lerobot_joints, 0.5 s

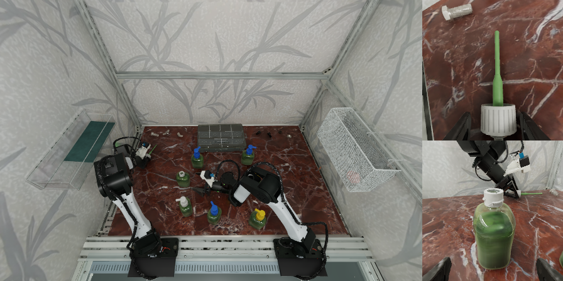R joints 49 140 57 81 -27 -1, 294 148 56, 25 97 -4, 97 -25 0, 82. L joints 27 120 65 5 28 47, 469 458 21, 72 -16 -67, -40 -89 -21, 47. Camera -115 56 886, 64 1 -77, 1 -100 -1
{"right_j1.pos": 48.7, "right_j2.pos": 139.9, "right_j3.pos": 56.8, "right_j4.pos": 80.5, "right_j5.pos": -26.5, "right_j6.pos": -1.2, "right_grip.pos": 88, "left_j1.pos": 26.8, "left_j2.pos": 120.3, "left_j3.pos": 65.4, "left_j4.pos": 5.2, "left_j5.pos": 28.5, "left_j6.pos": 46.6, "left_grip.pos": 51}

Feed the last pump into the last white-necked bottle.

{"right_j1.pos": 48.7, "right_j2.pos": 139.9, "right_j3.pos": 56.8, "right_j4.pos": 80.5, "right_j5.pos": -26.5, "right_j6.pos": -1.2, "right_grip.pos": 87, "left_j1.pos": 26.5, "left_j2.pos": 120.5, "left_j3.pos": 65.5, "left_j4.pos": 5.1, "left_j5.pos": 28.2, "left_j6.pos": 46.2, "left_grip.pos": 50}
